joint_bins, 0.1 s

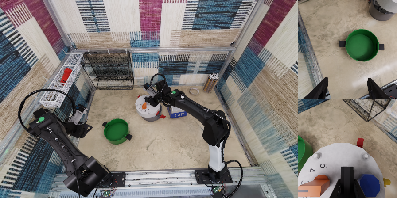R joints 37 116 105 -33 -10 -11, 436 53 196, 46 57 -69, 78 -62 1, 18. L joints 47 72 82 -88 34 68, 218 397 262, 52 -24 -82, -43 -90 0, 65. Camera -113 60 882, 63 -1 -78, -3 -100 -1

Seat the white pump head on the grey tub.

127 128 129 127 129 129 11 128 128 128 128 128 128 182
